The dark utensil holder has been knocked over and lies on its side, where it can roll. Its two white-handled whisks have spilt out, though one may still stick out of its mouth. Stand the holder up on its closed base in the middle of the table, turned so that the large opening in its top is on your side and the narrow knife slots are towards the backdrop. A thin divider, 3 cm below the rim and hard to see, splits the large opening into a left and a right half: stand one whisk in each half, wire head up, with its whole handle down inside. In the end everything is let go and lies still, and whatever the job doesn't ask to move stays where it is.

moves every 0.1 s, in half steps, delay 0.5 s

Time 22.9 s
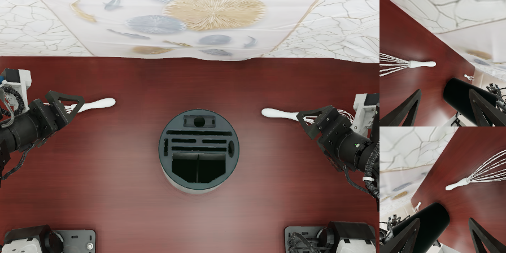C581 R561704286457578546560563450085 L441705298553569549564429530085

R586546476433564489500 L429556463434432499500
R588548476431564489500 L431556459434432499500
R588550474431564489500 L433556459432432499500
R590552472429562487500 L433556457432432499500
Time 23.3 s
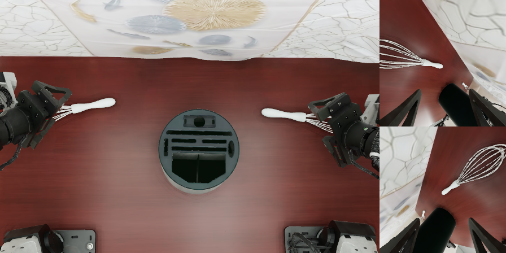C581 R566706290463584540544554428085 L434707300544577546554436555085

R592554467429562487500 L435554455432432499500
R594554465429558487500 L436554450434436499500
R589554460433552487500 L442552450438440500500
R581552454437546486500 L448550448442446500500
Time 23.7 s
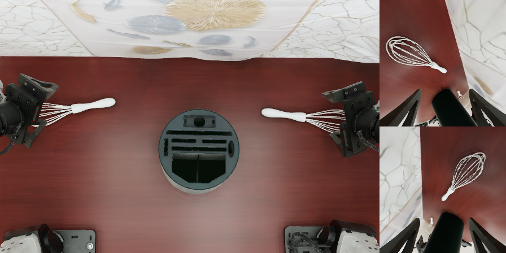C581 R572707294467588533524541412085 L428708301536584541538447576085

R564544445443534486500 L458546445448456502500
R552538440449526486500 L456546445446456502500
R546532439455520485500 L454546447444454502500
R544532437457516485500 L452546447444452502500
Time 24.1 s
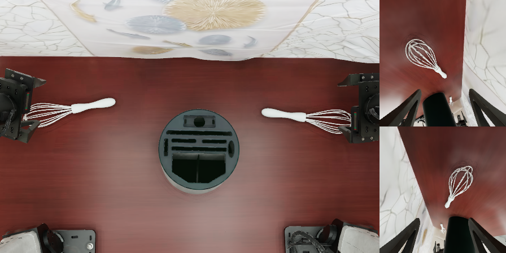C581 R580710299469592524503526403085 L422710303530589533519460590085

R544532439457516485500 L458546443450460502500
R544532439457516485500 L460544441450460502500
R538528441461512485500 L460544443448460502500
R526520446467508486500 L456544445444456502500
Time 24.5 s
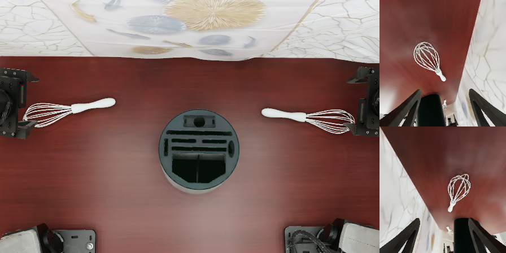C581 R584712301470593520493518402085 L419711303527592528507469595085

R519512455475504488500 L458544443446458502500
R514508465481502489500 L464542438452464503500
R510506475487500493500 L471538434456472503500
R507504485492498495500 L473536434460476503500
